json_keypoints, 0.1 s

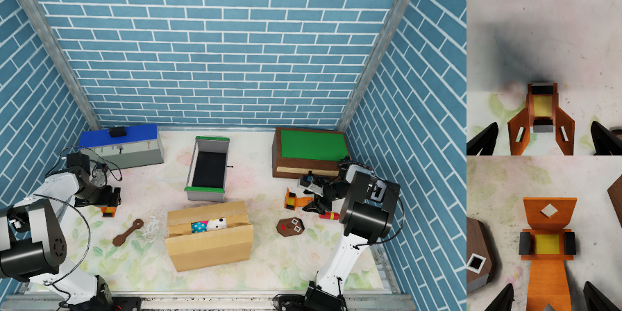R 348 -346 34, 16 59 -79, 96 -27 0, 68. L 328 385 58, 26 -1 -97, 1 -100 1, 94. Camera -132 -48 875, 64 -2 -77, -1 -100 2
{"right": {"points": [328.6, -416.7, 128.5, 305.8, -333.9, 33.8, 390.6, -357.3, 33.8]}, "left": {"points": [296.3, 385.6, 174.2, 328.0, 328.1, 58.9, 327.4, 441.6, 57.9]}}

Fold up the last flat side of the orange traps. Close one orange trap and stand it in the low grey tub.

{"right": {"points": [328.6, -416.7, 128.5, 307.6, -334.4, 33.8, 388.8, -356.9, 33.7]}, "left": {"points": [296.3, 385.8, 174.2, 327.9, 330.2, 58.7, 327.2, 440.2, 58.0]}}
